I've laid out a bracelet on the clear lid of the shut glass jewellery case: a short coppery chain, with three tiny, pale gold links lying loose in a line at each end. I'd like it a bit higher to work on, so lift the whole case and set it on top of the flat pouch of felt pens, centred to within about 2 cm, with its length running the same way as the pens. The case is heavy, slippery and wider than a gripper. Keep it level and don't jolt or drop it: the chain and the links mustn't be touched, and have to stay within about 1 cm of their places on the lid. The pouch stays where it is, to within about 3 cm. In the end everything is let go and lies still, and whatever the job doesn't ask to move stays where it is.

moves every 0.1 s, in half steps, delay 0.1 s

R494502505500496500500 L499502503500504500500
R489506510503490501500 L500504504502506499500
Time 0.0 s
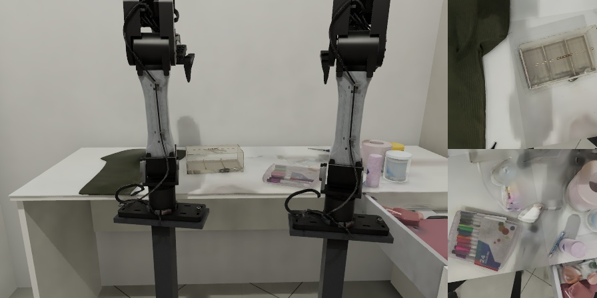C515 R584514479506587549599501485095 L464516499507588547599498489095

R474512524504478500500 L499512512504516500500
R460518536507466501500 L498518519508524498500
R441524552511450504500 L501522529512534496500
R430528561515442504500 L503520537518542496500
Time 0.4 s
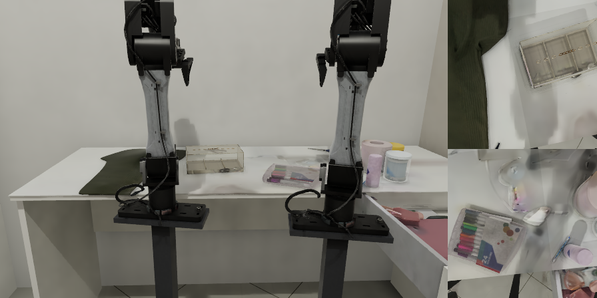C515 R579517482500587550600501497095 L463520500510588546598498482095

R418536574518430505494 L506524544521552494495
R408540584520422504494 L506530548524560495495
R401544594522414505495 L509540554526566494495
R396548596525410505500 L510544555528572493500
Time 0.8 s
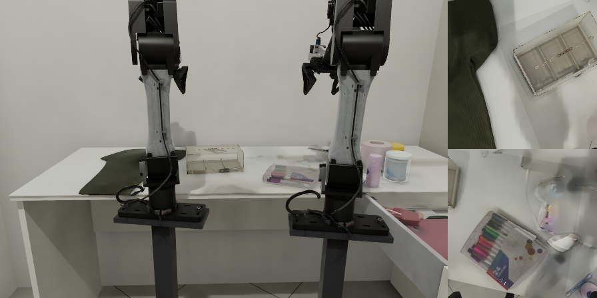C515 R568525493481584551595503532089 L461527504522586547592497461090

R390554599528406506500 L511548557530574492500
R387558596528402506500 L509550558532576493500
R385560593529400508500 L511554555534576492500
R386560590529400508500 L511558553534576492500
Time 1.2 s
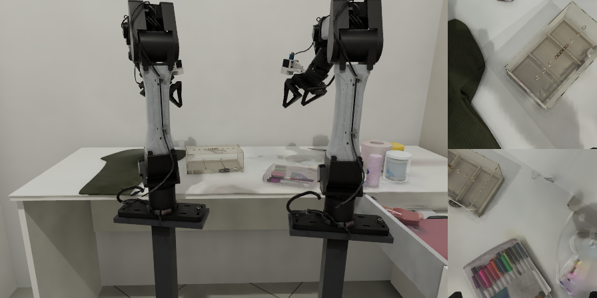C515 R553538507457580541571502570088 L460538511540581543574499433089

R390552588532404511500 L511558548533574490500
R391544583535408512500 L509558545531570491500
R400544569530414512494 L511552539530564489495
R408544557526420512494 L508542538531558491495
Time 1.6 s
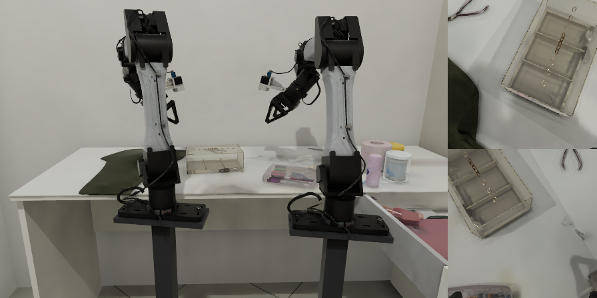C515 R538550523439575527533494594085 L460552517555577533549502413086

R422542541519430511500 L506528535529550490495
R432540525512440510500 L506522530527544491500
R448528508504454509500 L508512521522534489500
R460520495500464509500 L511504513515524490500
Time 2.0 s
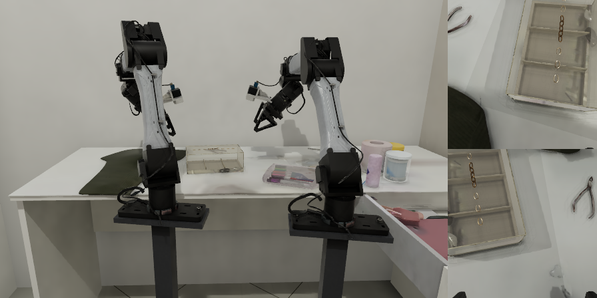C515 R528557534432572515504483598083 L459560522562573528528512405082

R471508483495476509500 L512492505510516488500
R480502478493486508500 L510484502505508488500
R485500478491492509500 L511482499503504487500
R486500480491494509500 L510484497501502488500
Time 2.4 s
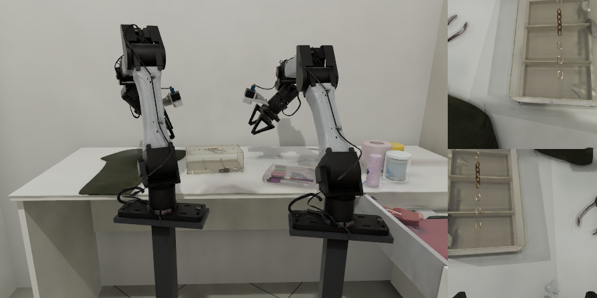C515 R526558534431572511496481598083 L459561522563573527522516404082

R487500482491494509500 L510486497500502487500
R487500482491496509500 L510486497498500487500
R488502486492496506500 L508488498499500489500
R491504491494498505500 L508492498499500494500
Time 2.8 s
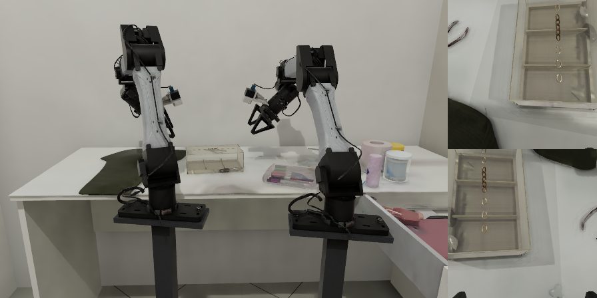C515 R525558532429570509495483598083 L460560522566570527522516404082

R496504496 L504496500
hold
hold
hold
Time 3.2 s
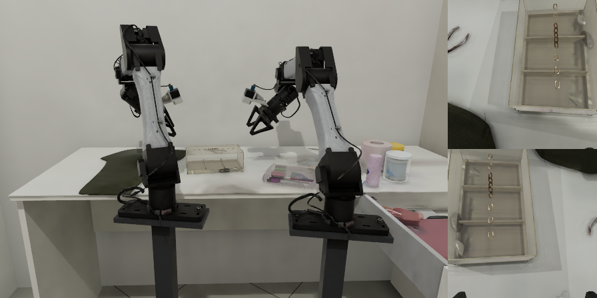C515 R524558531428569506495485599083 L461559522568569526523515404082

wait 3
R499508503 L499510503
R498518505 L500520504
R495540507502498499500 L503540510
R489560505 L504558513500502500500
R486582503 L507576510
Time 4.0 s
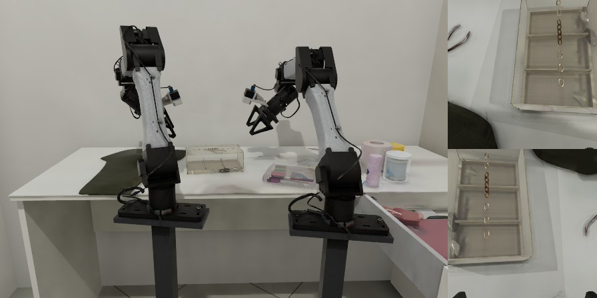C515 R524561532428569507494484598083 L460562523567569527522515404082

R480590501499496498500 L509584509498504501500
R481582498 L517578503
R482574495504496498500 L520572499504506503500
R488562488 L523560488504506503500
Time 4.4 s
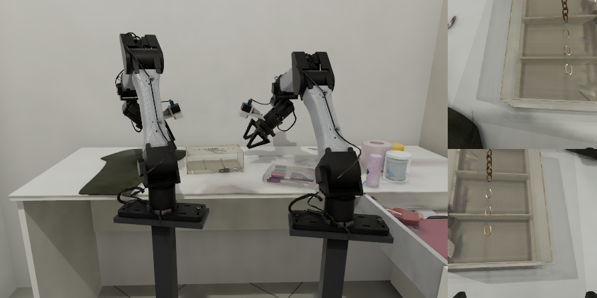C515 R521573530428569504492486599083 L462574523568569524521513403082

R490552485 L523554484504504503500
R492540479504498498500 L522542478
R492522479506498499500 L523532475504504503500
R494502487509498500500 L519516480505504502500
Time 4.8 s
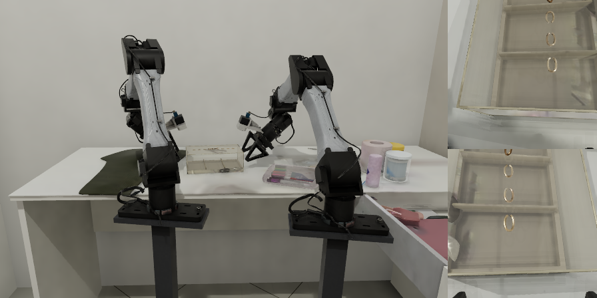C515 R520583526428569501491489599083 L465582519569569522520511403082

R496490488511498499500 L515502486506504504500
R497476499511500499500 L511492495508502503500
R498470501511500499500 L508486498509502505500
R497470504511500499500 L506484499508502503500
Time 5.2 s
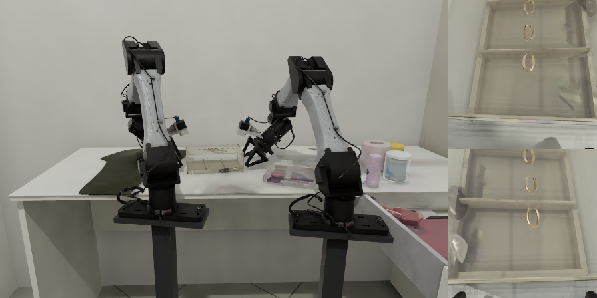C515 R520585525428569501490488599083 L466585517569569522519511403082

R498472501509500500500 L508484498506502504500
R498474501509500500500 L508486498506502504500
R499476498506500499500 L508486498506502504500
R498478501506500499500 L505488497
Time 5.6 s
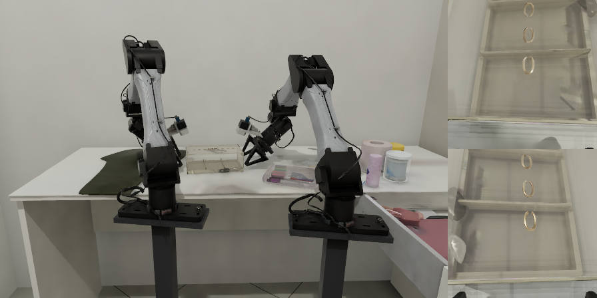C515 R520584525428569502490486599083 L467583517569569522518513403082

R499486503 L502492499
hold
R504506498
R503508496
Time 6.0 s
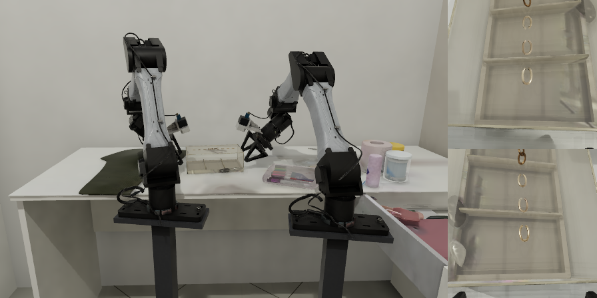C515 R519581525428569504490484598083 L467582518569569524518515403082

R502506499
R503504501
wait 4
R495502498 L506502499498502501500
R487502497500496500500 L513502498500504500500
R476498492499494503500 L523500497498506496500
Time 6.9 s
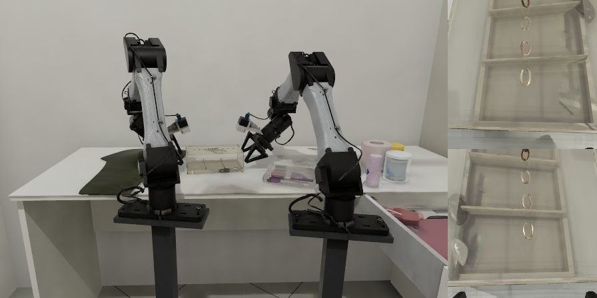C515 R519582525428569504490484598083 L468582517569569523517515403082

R464494486498492505500 L527496496499506494500
R444484477498486514500 L541486493497508486500
R421474467496482524500 L557478489497510475500
R397460455494474534500 L578466486497512466500
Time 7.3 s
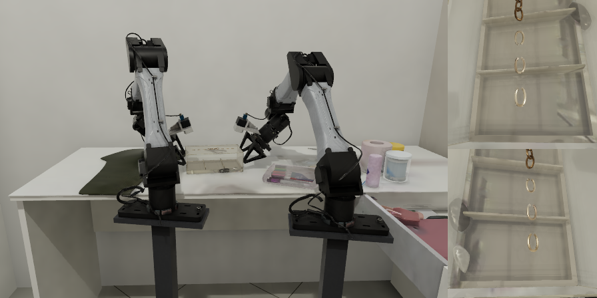C515 R517582524428569503488484598083 L470582517569569521515515402082

R371446441494468541500 L598454481496514455500
R366434437494466547500 L604446480496516451500
R360424433496466551500 L612440478497516448500
R367418430497468553500 L619434475497518448500
R374412426500470554500 L625430474498520445500
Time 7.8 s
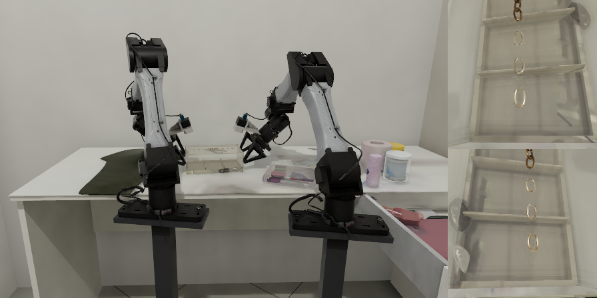C515 R517582524428569503488484598083 L470582517569569521514516402082

R380412425499470552500 L631432471498522445500
R384412428499470552500 L633432472498522445500
R380412432499470552500 L627430473498520445500
R377412436500468554500 L624430475498518445500
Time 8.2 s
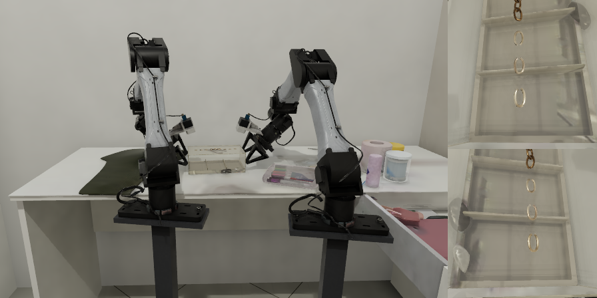C515 R520582522429570505491484598083 L472582516570569519512515402082

R371412439500468554500 L619430475498518445500
R368412440500466554500 L615430476498516445500
R366412441500466554500 L615430476498516445500
R367412443500466554500 L614430477498516445500
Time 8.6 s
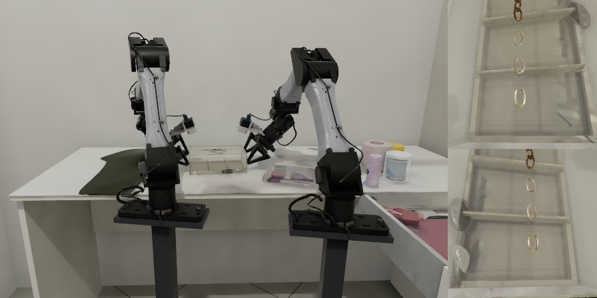C515 R521582521429570505491484598083 L473582516570569519511515402082

R367412443500466554500 L614430477498516445500
R367412443500466554500 L614430477498516445500
R367412443500466554500 L614430477498516445500
R367412443500466554500 L614430477498516445500
R368410445502466555500 L615426481498518445500
R371406448504466554500 L615420485499518445500
R373402447504468554500 L617412489502518445500
R375396446505468555500 L617404493504518445500
R380386443505468555500 L624392494504520445500
R385378443505470555500 L629382494504522445500
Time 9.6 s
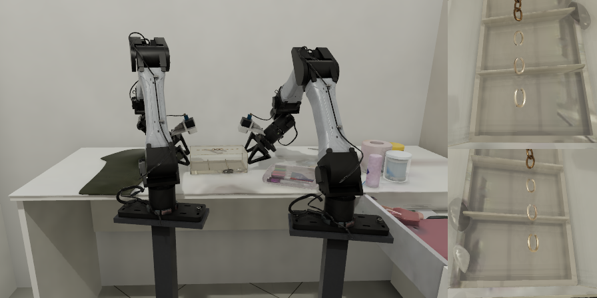C515 R522581521429570507493483598083 L474582516570569518510516402082

R394372443504472554500 L637374488504524445500
R400372438504472554500 L643372483502524445500
R409376433503474552500 L651374476501526444500
R415380433502474550500 L656376472499528445500
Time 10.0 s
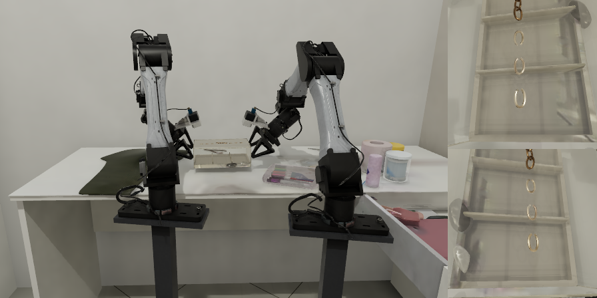C515 R526574521429569512496480598083 L478576518570569517506519402082

R416386434501476551500 L657380469497528444500
R413390438502476550500 L654382468497528444500
R404400441502474550500 L644390467497528444500
R396406444502472550500 L636396464497526444500
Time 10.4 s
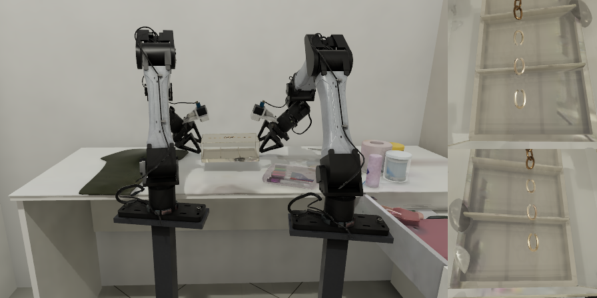C515 R533569518431570515502480598083 L485571518571569514501519402082

R386414449503468552500 L624400467497522444500
R379418453503468552500 L618404468497522444500
R375420455503466552500 L616404467497520444500
R375418455503466552500 L615406470497520444500
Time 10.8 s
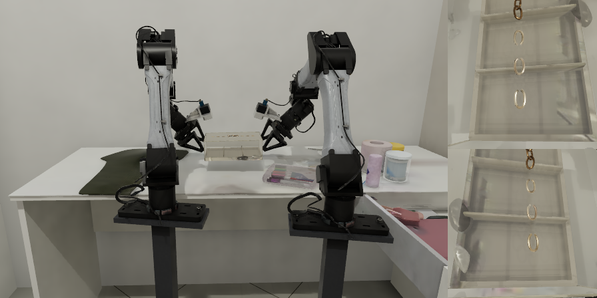C515 R535569517431571516502481598083 L486571517571569513500518402082

R376418457504466554500 L615406470497520444500
R374418457504466554500 L615406470497520444500
R374418457506466553500 L613406471498520445500
R374418457506466553500 L613406471498520445500
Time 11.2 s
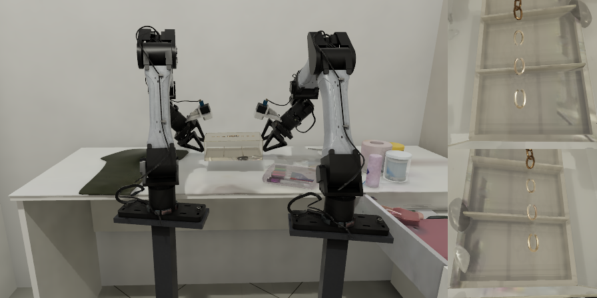C515 R535569517431571515503481598083 L487571517571569512500517402082

R377416458506468553500 L617406471499522445500
R380414457506468553500 L619404470498522443500
R390414454506470553500 L630402469498524443500
R396412453506472553500 L638400467498526443500
R406410450506474553500 L650398464498530443500
R413410451508476552500 L654398464498532443500
R420410450508478552500 L661396460500534442500
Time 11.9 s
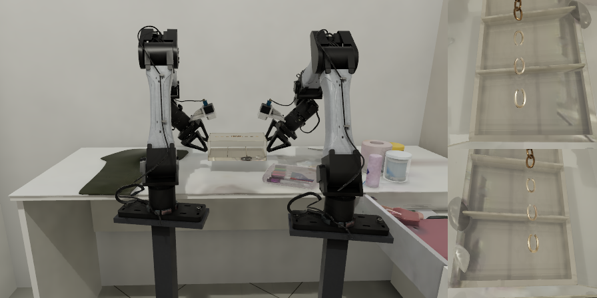C515 R540569515432572517506482598083 L491570517572569509497516401082

R423410449508480552500 L668398457500534442500
R428412449510480551500 L673398452500536442500
R432412449510482551500 L676396449500538442500
R434412448508484552500 L678396441498540443500
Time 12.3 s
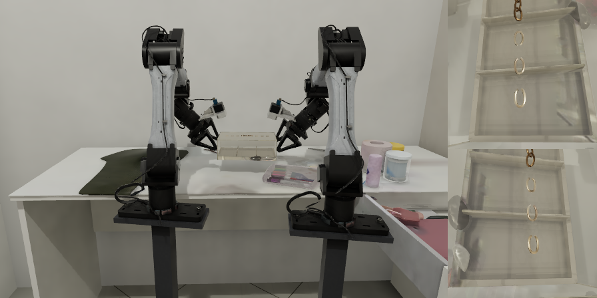C515 R549568511435573522512482598083 L501569515572569505491517402082

R436414447509484554500 L679396438498540443500
R438416448511486553500 L681394433498542443500
R438416448511488553500 L681392428498544443500
R438418448511488553500 L678392423498544443500
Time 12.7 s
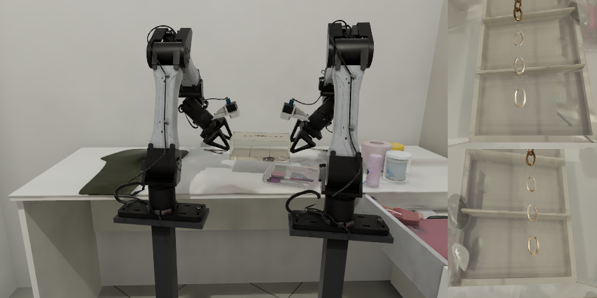C515 R560567504439575526519482596083 L512569513573569499483517403082

R438418451511490555500 L677392419498544443500
R436420451511490555500 L675392416498546443500
R435422450510492555500 L671392409497546444500
R431420451511492557500 L668392406495546445500
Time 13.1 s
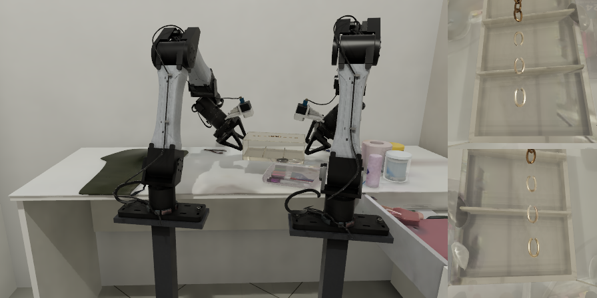C515 R570567497444577530526482595083 L523568509573568494477517404082

R430422452511494559500 L666390402495548445500
R424422455511494559500 L659390401495548445500
R421422459511494559500 L655388399494548443500
R414426462512494561500 L645400397492546444500
